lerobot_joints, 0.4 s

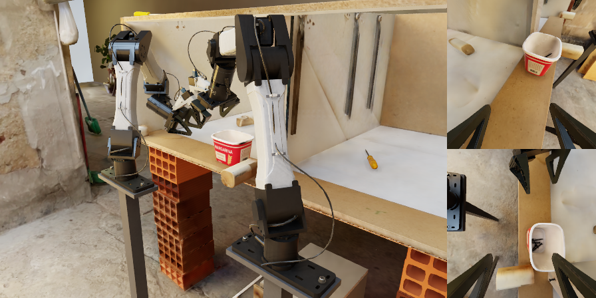R joints 60 110 102 -53 -6 -31, 226 142 181, 15 46 -87, 99 -1 17, 91. L joints 35 107 63 -66 60 112, 297 312 99, 36 -80 -48, -91 -41 1, 91. Camera -459 -586 428, 67 67 -33, 70 -71 -1
{"right_j1.pos": 59.8, "right_j2.pos": 110.4, "right_j3.pos": 101.7, "right_j4.pos": -53.0, "right_j5.pos": -5.8, "right_j6.pos": -30.6, "right_grip.pos": 99, "left_j1.pos": 35.2, "left_j2.pos": 106.8, "left_j3.pos": 63.1, "left_j4.pos": -65.8, "left_j5.pos": 59.6, "left_j6.pos": 111.8, "left_grip.pos": 99}

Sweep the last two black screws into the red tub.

{"done": true}
